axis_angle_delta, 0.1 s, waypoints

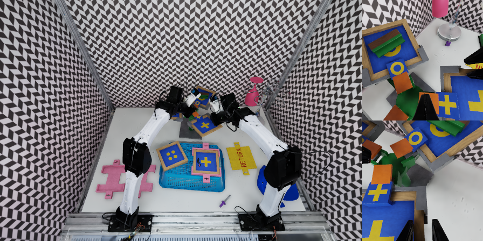R 473 -115 210, 59 30 -75, 46 -89 1, 25. L 516 -13 235, 45 -68 -58, -83 -56 1, 0. Camera -107 58 905, 63 1 -78, -1 -100 -1

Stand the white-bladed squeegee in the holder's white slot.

right position: -0.9 -0.2 -0.2; rotation: -0.35 0.87 0.35 2.2; gripper: 2.6
left position: 0.0 0.1 -0.1; rotation: 0.61 0.69 0.38 0.5
